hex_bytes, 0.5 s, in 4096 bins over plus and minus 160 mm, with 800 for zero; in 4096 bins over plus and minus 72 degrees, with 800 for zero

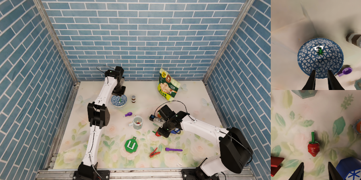R 173 844 354, -21 97 14, 54 -1 84, 41. L -111 805 608, 4 99 15, 97 0 -24, 23. Camera 916, 1 77 63, 100 -1 0

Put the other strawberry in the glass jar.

8258119007FB7FD7F88B4800800800800800800BC8
